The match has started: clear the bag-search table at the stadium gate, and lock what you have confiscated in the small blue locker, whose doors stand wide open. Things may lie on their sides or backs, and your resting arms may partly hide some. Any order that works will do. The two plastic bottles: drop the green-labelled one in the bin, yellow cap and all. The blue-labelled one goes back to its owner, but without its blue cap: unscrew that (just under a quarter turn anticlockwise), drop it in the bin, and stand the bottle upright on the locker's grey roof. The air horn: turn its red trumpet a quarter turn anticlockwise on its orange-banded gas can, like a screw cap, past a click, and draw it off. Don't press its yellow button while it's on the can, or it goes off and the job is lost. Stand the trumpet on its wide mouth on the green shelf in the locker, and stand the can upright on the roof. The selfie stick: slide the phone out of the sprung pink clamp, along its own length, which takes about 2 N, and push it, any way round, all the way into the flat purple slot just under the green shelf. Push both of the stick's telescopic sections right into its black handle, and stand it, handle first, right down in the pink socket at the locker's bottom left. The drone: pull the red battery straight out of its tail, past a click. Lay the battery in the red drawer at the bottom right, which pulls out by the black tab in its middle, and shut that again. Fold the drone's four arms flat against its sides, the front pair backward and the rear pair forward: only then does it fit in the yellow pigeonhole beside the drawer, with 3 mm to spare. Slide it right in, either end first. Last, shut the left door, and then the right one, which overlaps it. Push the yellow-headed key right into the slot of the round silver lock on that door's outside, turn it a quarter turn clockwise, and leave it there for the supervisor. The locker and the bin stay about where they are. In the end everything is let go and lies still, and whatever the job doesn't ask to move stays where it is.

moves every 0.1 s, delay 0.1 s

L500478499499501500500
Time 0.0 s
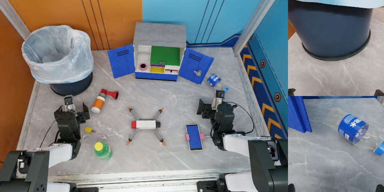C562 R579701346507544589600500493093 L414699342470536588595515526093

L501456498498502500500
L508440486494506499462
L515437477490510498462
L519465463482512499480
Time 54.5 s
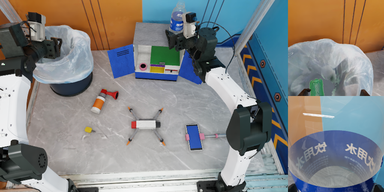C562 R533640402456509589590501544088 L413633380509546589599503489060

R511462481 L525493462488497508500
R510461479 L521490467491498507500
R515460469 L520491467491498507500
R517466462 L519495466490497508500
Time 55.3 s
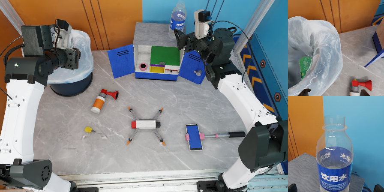C562 R539627389455505589589501545088 L433634365505564577598511484060

R509501466488495503500 L515519466488496507500
R507501471490496503500 L511520473489497506500
R504500471488495505460 L505529478488496507500
R501503472486494506460 L500536483488495508500
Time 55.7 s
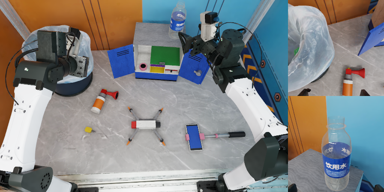C562 R542626383452509587588504548080 L440638358503570571597514482060

R501506470483493507476 L500544482486495508500
R501504474486494506500 L500533485489497507500
R498501472486494506500 L499532488490497507500
R495500471485493507500 L497535490490497507500
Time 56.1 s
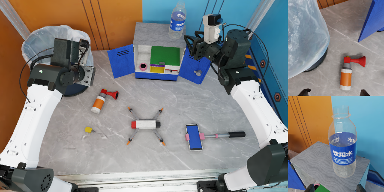C562 R542627378447517583585513551048 L442650354498578562597517482060

R494499468484493507500 L498544490487497508500
R496495472488494506500 L498536493490497507500
R494493471488494506500 L499537496490498508500
R492494470487494507500 L499545496488498508500
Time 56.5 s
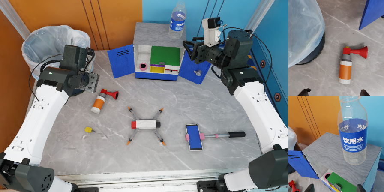C562 R541630372441524577581522554048 L442660351495583555596519481060

R489495468485493508500 L500553495486498509500
R490495471488494507500 L499545496488498508500
R489495471487493506500 L499543495489498508500
R488496471486493507500 L499542495489498509500
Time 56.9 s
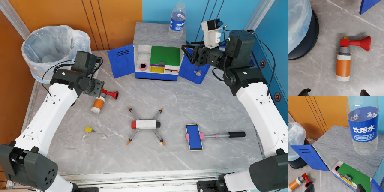C562 R539630368436530571577532555048 L444672350491589545595521478060

R486497469485492507500 L500549493487498510500
R487498473487493506500 L499543494488498509500
R486499471486493506500 L498545492487498509500
R484498470486493507500 L497544491487498509500
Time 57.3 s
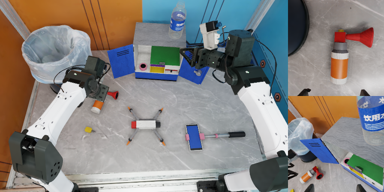C562 R536631363431534564572541556048 L446684350487592537594523475060

R483499468485492507500 L497550490486498510500
R486498472487493506500 L497544489487498510500
R483498468484491507500 L495530490490498508500
R480499464481490509500 L493514492494498506500
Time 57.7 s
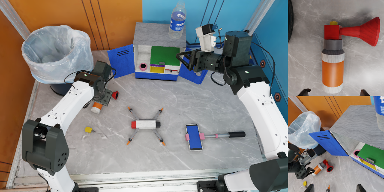C562 R533632359426537556567550555048 L447696349483595528593524473060

R475503459477488510500 L492507493496498506500
R474508456474487511500 L492507493496498506500
R481506465479490508500 L492507492496499506500
R483506467480491508500 L492507492495499506500
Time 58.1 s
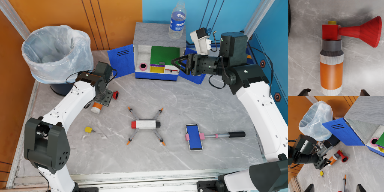C562 R527633351419539543558563552048 L447697349483595527593525474060

R484505470481491507500 L493507492495499505500
R483505470480491507500 L495507492495499504500
R487504475484493505500 L497505494497500502500
R489505478484493505500 L499502496
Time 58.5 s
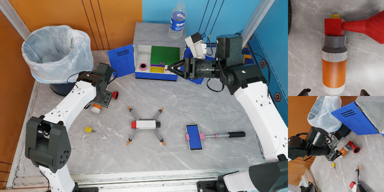C562 R523634345414540532551572547048 L445698348479595524593528474060

R491506479485494504500
R490506480486494504500
R490505479486494504500
R490505480486494504500
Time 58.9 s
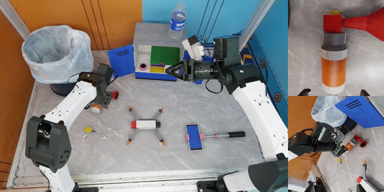C562 R521634342412539526547577544048 L445699347478595523592528474060

R491506480486495504500
R492506481486495504500 L500498501
R494506483488496503500 L501497501
R496506485489496502500 L501497501
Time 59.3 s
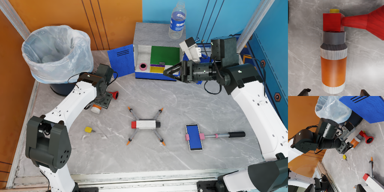C562 R519634340410538521544580541048 L445699347478595523592528474060

R497507487490497501500 L501497501
R497507487491497501500 L501497501
R497506488491497501500 L501498501
R497506488491497501500 L501498501
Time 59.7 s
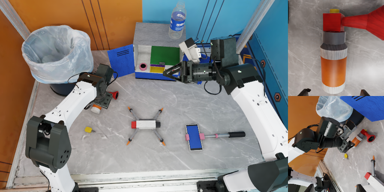C562 R519634339410538520543581540048 L445699347478595523592528474060

R498506490492498501500 L501498501
R499504493494499500500 L500498501
R500503496497499500500 L501498501
R500502498 L501498501
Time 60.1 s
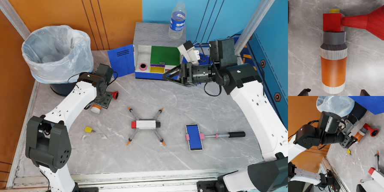C562 R518636337409538516542584535048 L445699347478595523592528474060

L500498501
L501498501
L501498501
hold
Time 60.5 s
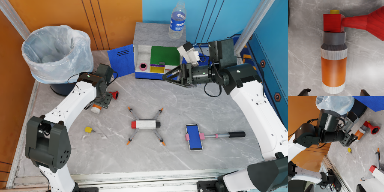C562 R518636337409539515541584534048 L445699347478595523592528474060

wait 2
L496512503500500500506
L493522506500500500506
L491528507
L493524506
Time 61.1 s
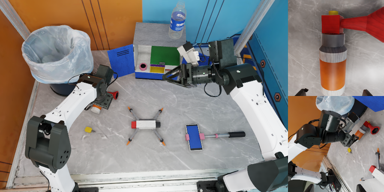C562 R518636337409539515541584535048 L445701347478595524592528473065

L493524507
L495526506
L495529505497500500500
L494530503496500500500
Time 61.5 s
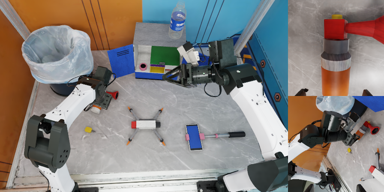C562 R518636337409539515541584535048 L444704349479594527592528474066

L494529502496500501500
L495527502496499501500
L496526502496499501500
L495526502496499501500
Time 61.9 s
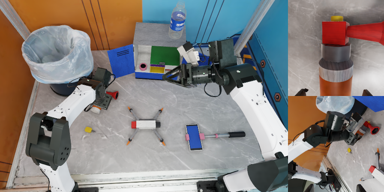C562 R518636337409539515541584535048 L443707350479594527592528473066

L494524500496499501500
L494522499496499501500
L495520498495499501500
L496519498495499501500
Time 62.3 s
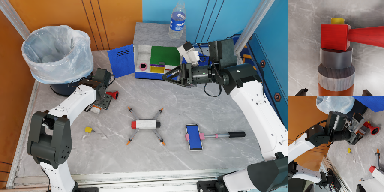C562 R518636337409539515541584535048 L442709351479594527592528473066

L496518498495499501500
L496517498496499501500
L497513498497500500500
L499507499
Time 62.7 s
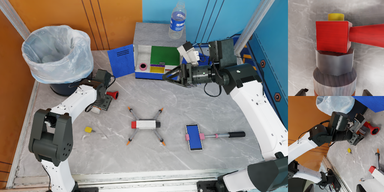C562 R518636337409539515541584535048 L442713351479595524592528473066

L500503499
L500502499
L500502498
L500502498
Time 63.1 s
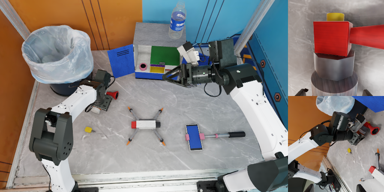C562 R518636337409539515541584535048 L441713351479595524592527473066

L499501499
hold
L500500500500500500460
L500500500500500500460
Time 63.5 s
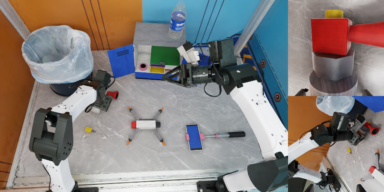C562 R518636337409539515541584535048 L441714350479595524592527472057

L500500500500500500460
L500500500500500500460
L500500500500500500460
L500500500500500500460
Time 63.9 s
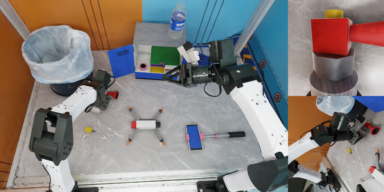C562 R518636337409539515541584535048 L441714350479595524592527472044

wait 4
L503480498501503500490
L506461496503506500490
L511449490506513499490
L515438487510518498490
L522433486516523496490
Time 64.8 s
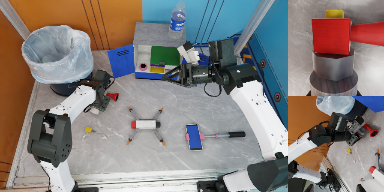C562 R518636337409539515541584535048 L442710348480595524590527467044

L525438483516525496490
L527446483516525496490
L527450486517525496490
L529450488518525495490
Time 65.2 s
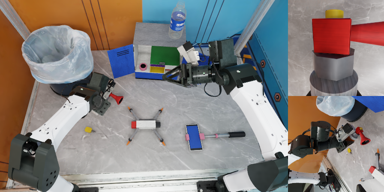C562 R518636337409539515541584535048 L448695340490592537581529449044

L531447490518525494490
L535444495519525494490
L537444498520525493490
L539445501520526493490
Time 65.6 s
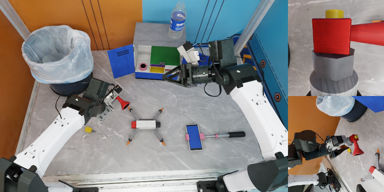C562 R518636337409539515541584535048 L456685334502588547568533434044

L539445503519525493490
L541444507520525493490
L543440511521526492490
L546432517523526490490
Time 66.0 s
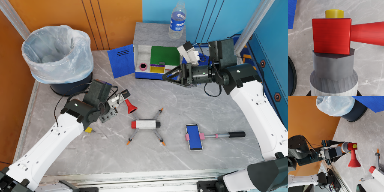C562 R518636337409539515541584535048 L465679332515585551550538422044

L537436518521519489490
L538437518521519489490
L540439517520521490490
L546437517521525490490
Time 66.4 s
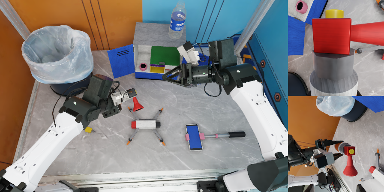C562 R518636337409539515541584535048 L472670335529578555536544418044

L550434519522527489490
L551434517522527489490
L540444513518520490490
L529452508515514490490
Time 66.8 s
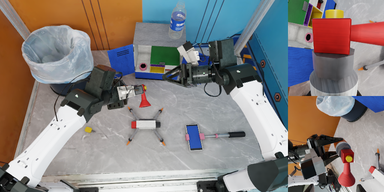C562 R518636337409539515541584535048 L483661339543572554519552417044

L519460505513508491490
L515463505511505491490
L514463506511504491490
L513463506511504491490
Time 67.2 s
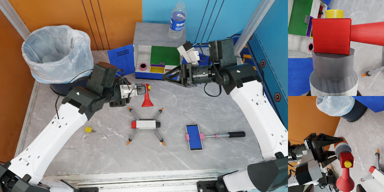C562 R518636337409539515541584535048 L485659340548570553514554417044

L512465506510503492490
L509472505509502493490
L505481502506501496490
L501489500503500498490
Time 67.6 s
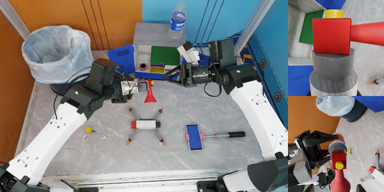C562 R518636337409539515541584535048 L489652342553563556515559420044

L498493498
L498494498
L498496499
L499498499
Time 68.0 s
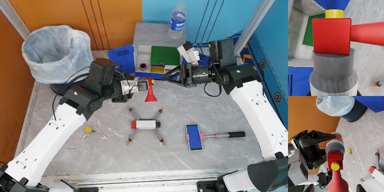C562 R518636337409539515541584535048 L489650342554561558515560422044

hold
L499502500
L499502500
L499502501
L499502501
L499502500
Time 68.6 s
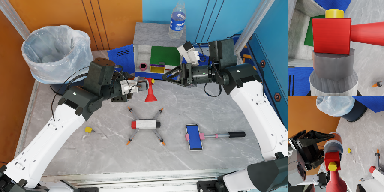C562 R518636337409539515541584535048 L489649341554561558515561422044

L499503500
L499504500
L499504500
L499504500
L499503500
R488503501504498499500 L499504500
R479506502508496499500 L499503500
R475507502509495499500 L499503500
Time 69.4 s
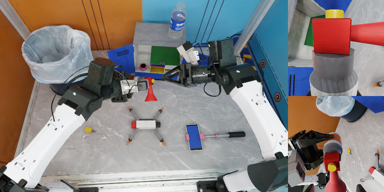C562 R517636337409539515541583537048 L489649341554561558515561422044

R477510503507497499500 L499503500
R482513505504499499500 L500503500
R485514506 L500502500
R487512505 L500502500
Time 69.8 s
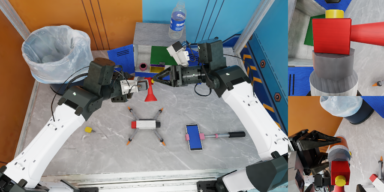C562 R510637337408538514540580546048 L489649341554561558516561422044

R489511504 L500502500
R490511503 L500502500
R490511502 L500502500
R490512502 L500502500
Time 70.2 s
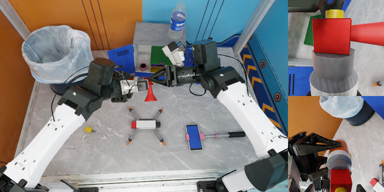C562 R506638338408537514540579547048 L489649341554561558516560422044

R491511502
R494510502
R496509501
R498508501
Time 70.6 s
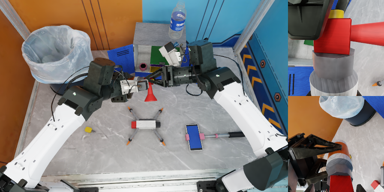C562 R504639338408538514540579547048 L489649341554561558516560422044

R498508500
R498508499
R498508499
R499507499
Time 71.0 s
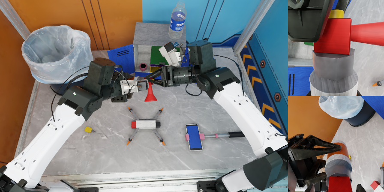C562 R504639338409538515540579546048 L489649341554561558516560422044

R499504500
hold
hold
hold
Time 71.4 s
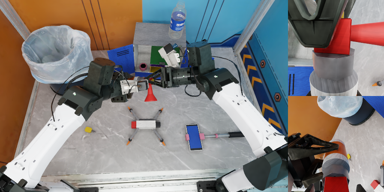C562 R504641338409538514540580545048 L489649341554561558516560422044

hold
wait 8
R500500499500500500460
R500500499500500500460
R500500500500500500471
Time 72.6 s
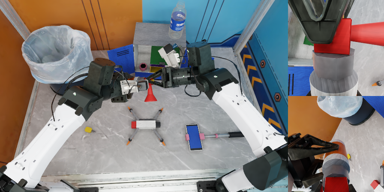C562 R504641338409538514540580545027 L489650341554561558516560422044

R500499500500500500474
R500499499500500500474
R500499500500500500474
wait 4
R500499500516493497490
R500499500532486494490
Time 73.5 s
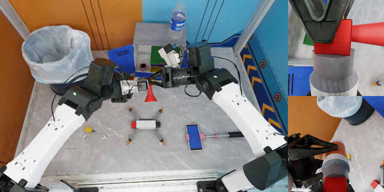C562 R504641338409538514540579546025 L489650341554561558516560422044

R500499500546481492490
R500499500554477491490
R501499500557476490490
R501499500559475489490
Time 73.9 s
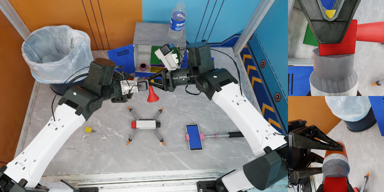C562 R503641338409538513533553578025 L489650341554562558516560422044

R501500501560475489490
R502500501560475489490
R502500501550479491490
R502500501540484493490
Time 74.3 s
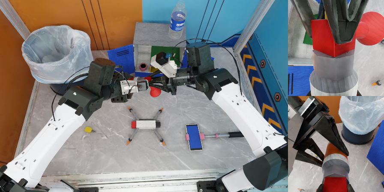C562 R503641337408538512513500599025 L488650341553562558516560422044

R502500501532487495490
R502500501527489496490
R503500502525490496490
R504500503524491496490
